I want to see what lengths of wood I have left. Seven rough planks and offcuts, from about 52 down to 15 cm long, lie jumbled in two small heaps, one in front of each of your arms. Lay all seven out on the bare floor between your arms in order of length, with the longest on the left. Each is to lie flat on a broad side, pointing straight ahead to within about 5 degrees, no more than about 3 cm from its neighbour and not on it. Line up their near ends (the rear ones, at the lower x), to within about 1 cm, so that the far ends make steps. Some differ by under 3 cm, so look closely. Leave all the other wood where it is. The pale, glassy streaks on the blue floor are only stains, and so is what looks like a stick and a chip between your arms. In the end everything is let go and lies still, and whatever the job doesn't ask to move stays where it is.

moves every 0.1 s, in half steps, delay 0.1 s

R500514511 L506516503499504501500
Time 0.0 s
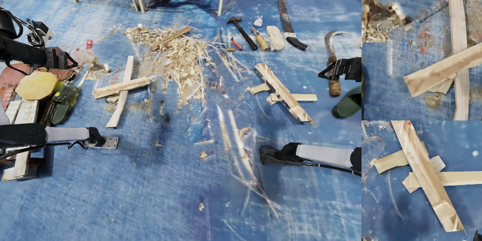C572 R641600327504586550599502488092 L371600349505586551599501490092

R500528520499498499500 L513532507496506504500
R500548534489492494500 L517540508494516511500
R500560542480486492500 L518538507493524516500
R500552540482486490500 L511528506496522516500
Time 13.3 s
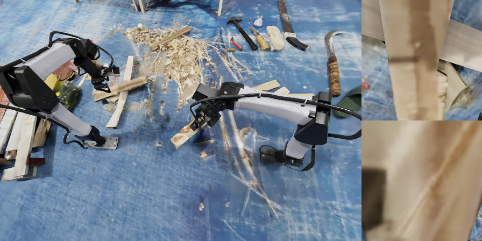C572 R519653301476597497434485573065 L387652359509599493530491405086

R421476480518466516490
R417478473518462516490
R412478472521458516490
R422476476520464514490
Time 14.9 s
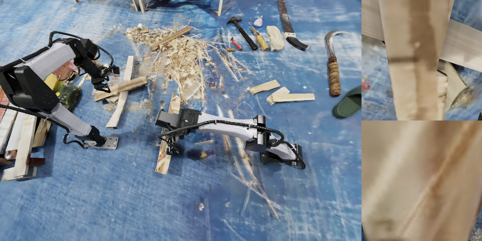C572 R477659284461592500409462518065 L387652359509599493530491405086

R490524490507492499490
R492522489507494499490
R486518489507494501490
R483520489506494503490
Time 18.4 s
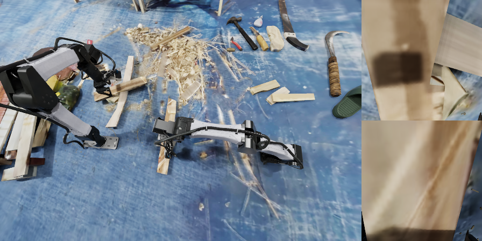C572 R473671281463593502408463511077 L387658356509599490530488405086

R510480507497502500500 L504528510511498503500
R507458507499502504500 L507512518513498501500
R504434507500502508500 L508502517511500500500
R504406510500502514500 L510498510508500500500
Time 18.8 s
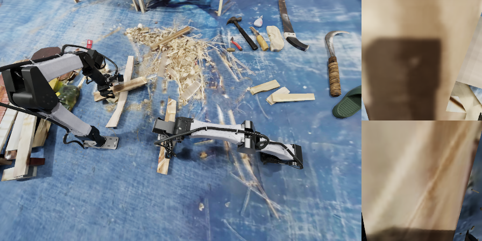C572 R473671281463593502408463511077 L386665358507600496531494405086

R501378513503504520500 L510496504
R501368516501504521500 L508494500
R523360528501506518500 L510492501
R550364541499508513500 L510492501
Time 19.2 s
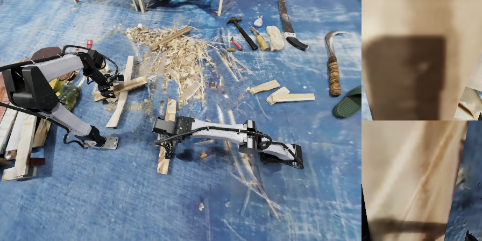C572 R473668281462592502408462511077 L386666358507600497532495405086

R569366552497510508500 L507492501
R551382548499510510500 L504492501
R559402559499514507500 L501492501
R578422561496516501500 L501492501
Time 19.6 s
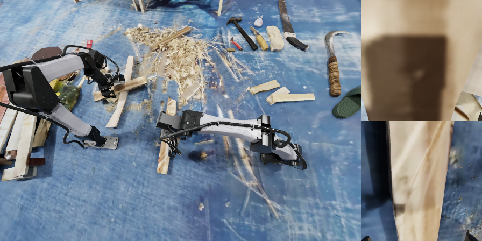C572 R478658282461592502409461513077 L387666358507600497531495405086

R592426564494518500500 L501494501
R569418558497516506500
R566414558497518508500
R575420555494520506500 L500500500
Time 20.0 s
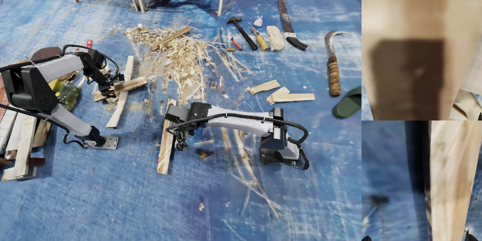C572 R490657289467595501407468519077 L388665358507600498531496405086

R591426559493524501500
R572426555496522504500
R575428552496522504500 L500500500500500500460
R583432549494522503500 L500500500500500500460
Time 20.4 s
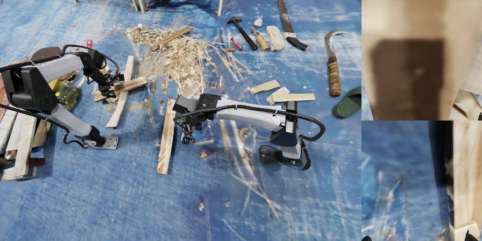C572 R499655295470596501408471527077 L388665358507600498531496405086

R599434554493526501500 L500500500500500500460
R579432548496522504500 L500500500500500500460
R579434545496522504500 L500500500500500500460
R585438545496522501500 L500500500500500500460
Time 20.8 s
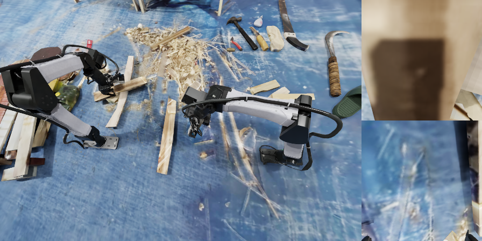C572 R509653301474597500410476535077 L388665359507600499531496405063

R598442549494526500500
R579440545497522503500
R581440541499522504500
R588444540499522504500
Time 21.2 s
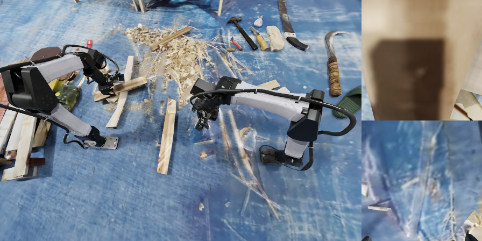C572 R519652307478598499412480544077 L388665359507600499531496405063

R600444547497526503500
R581444541499522504500
R581446538499522504500 L500496503
R586450535499520504500 L500490506
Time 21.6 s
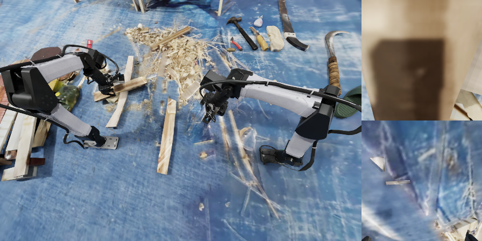C572 R530650314480598499417483553077 L388665359507600499531496405063

R602452540499524501500 L500484508503500500490
R583448535501520504500 L500484511
R582450531501518504500 L501472516
R588452531501518501500 L503462517507500499490
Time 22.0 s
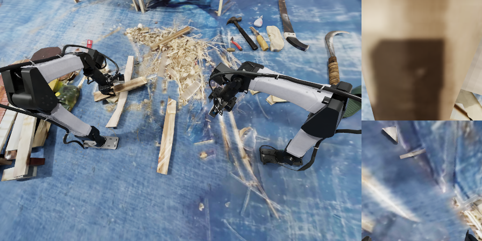C572 R540650319482598499422487561077 L387665358507600498531496405063

R603454538500522500500 L503452523510500499490
R583454533503518503500 L503456525510500499490
R583456530503516503500 L504450524510500499490
R588458528503518503500 L503446523510500499490
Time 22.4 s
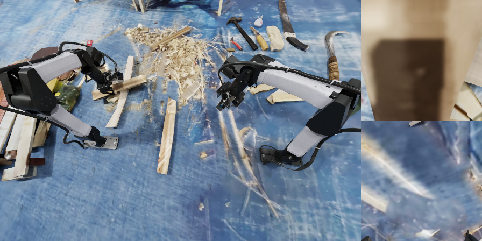C572 R551649325484599498428490568077 L387661359507600499531497405063

R602458534503520500500 L503440523510500499490
R585456525504518501500 L503448523510500499490
R583456524504516501500 L503456514507500499490
R591458525504518499500 L500462503501500499490
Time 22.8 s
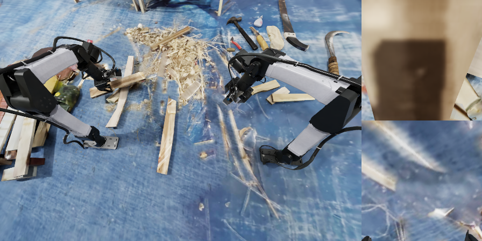C572 R561649331486599498434492575077 L388656360507600500531498405063

R603460533503522497500 L500460497499500499490
R585460525504518499500 L501464504
R583460527507516499500 L501470513507500499490
R588460531508516497500 L503476514507500499490
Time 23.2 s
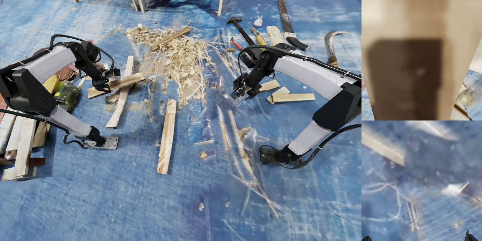C572 R572649336487599497441495580077 L387653357506600496531494405063

R602460537507520496500 L503478514
R586460530507518496500 L503478514506500497490
R583462533508516494500 L503478514
R586466535507518493500 L503484511
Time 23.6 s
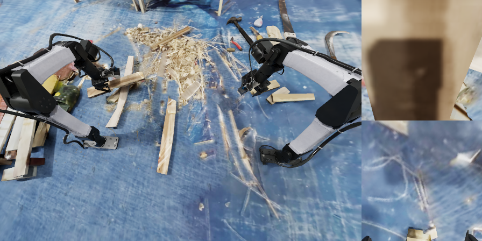C572 R583648341489599497447496585077 L387652358507600497531495405063

R602470542506522492500 L501492504
R586474533504518493500 L501496501
R585476531504516493500
R588474531504518493500
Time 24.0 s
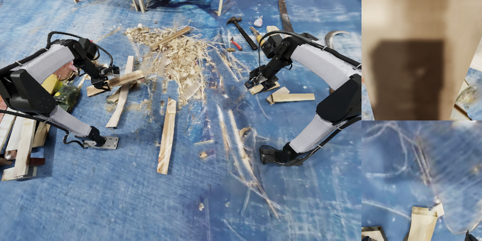C572 R594648347491600498455498589077 L387651359507600499531497405063

R602474540506522492500
R588474528506518492500
R586476527504514493500
R589476527504514493500
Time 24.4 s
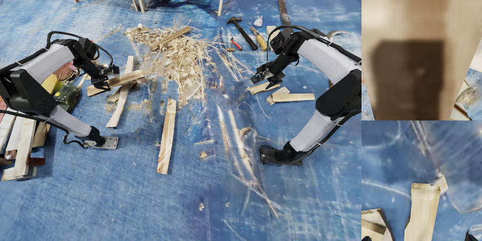C572 R604649353493600499463499593077 L388651359507600499531497405063

R602480534504514493500
R606490533504514493500
R599498528504510493500
R582496520504506493500
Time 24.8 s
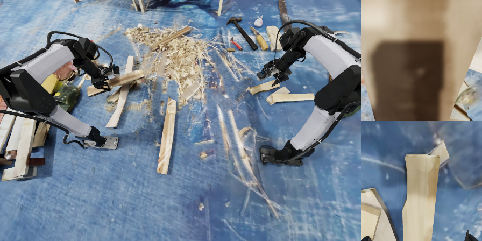C572 R616651359494600498469500595077 L388651359508600499531496405063

R561502513506504494500
R547504510507504496500
R540508500504504496500
R538510487499504496500
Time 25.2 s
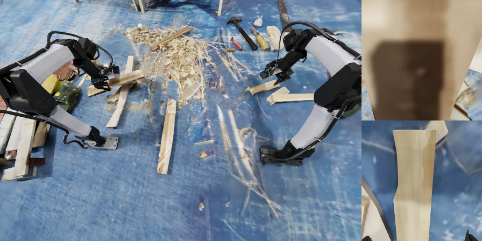C572 R621655363495600501469498595077 L388651359508600499531496405063

R535512484499504496500
R534508486499506496500
R533504484499506496500
R534502486499506496500
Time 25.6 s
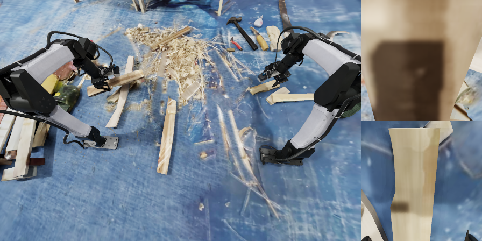C572 R621659363495600500469498595077 L388651359508600499531496405063

R534500486499506496500
R534500486499506496500
R534502486499506496500
R534498486499506496500
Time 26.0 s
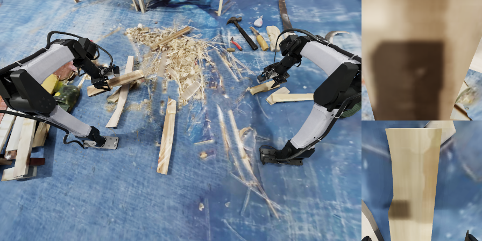C572 R621662363495600501469498595077 L388651359508600499531496405063

R533494484499506496500
R534488486499506496500
R534486486500506497500
R533484487500506497500
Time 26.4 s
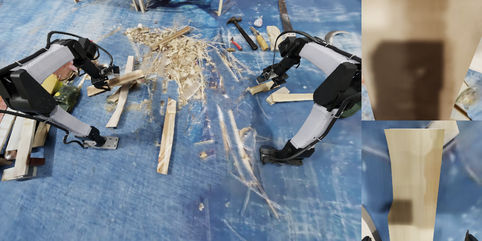C572 R621664363495600500469498595077 L388651359508600499531496405063

R533484487499506496500
R527482490501504496500
R514482494
R506482494
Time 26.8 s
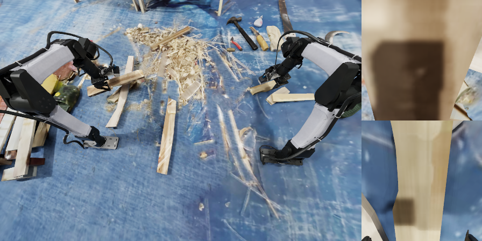C572 R625664362496600499471499596077 L388651359508600499531496405063

R503478500
R501480501
R500486500
R500494500
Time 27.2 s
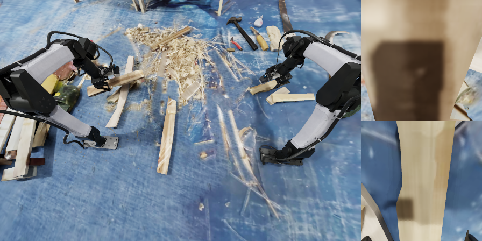C572 R625663362497600500471499596077 L388651359508600499531496405063

hold
hold
hold
R501514493497502500500 L513498487
R504528487494502500500 L528498475
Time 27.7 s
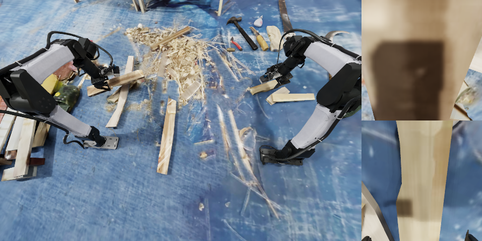C572 R625662362497600501471498596077 L388651359508600499531497405063

R503538489494502500500 L547498456499494501490
R501542496 L559508438496488501490
R500544500497502500500 L558516431492484503490
R499542501 L555516431492476503490
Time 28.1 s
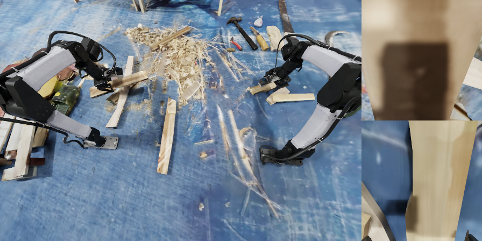C572 R626667359497600498471501596077 L396648354508600501529499404063

R500540506499502501500 L555516434492468503490
R500546508500502500500 L557516432490464504490
R499542504 L537518449492468506490
R499538504 L535520448492466506490
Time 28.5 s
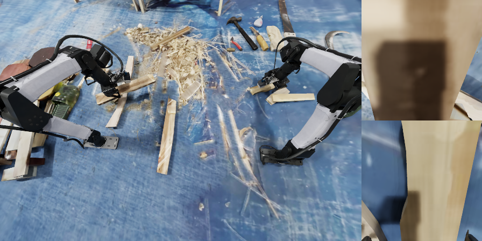C572 R626669360497600500471499596077 L407647344509600501536498407063

R499534507499502501500 L538520442492464506490
R500536511 L549518434492464506490
R499536507 L533518450494468506490
R497534503 L531520452493466507490
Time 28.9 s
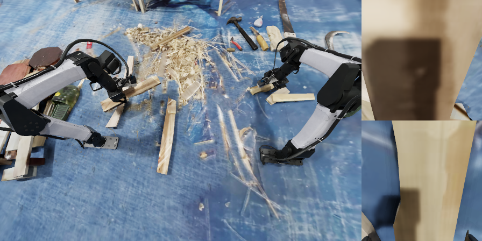C572 R626670361497600502471497596077 L416647335509600500546496411063

R497534503 L538520448493464507490
R497534503 L551520438493462507490
R497534503 L531520455494466508490
R497534503 L530520456496464507490
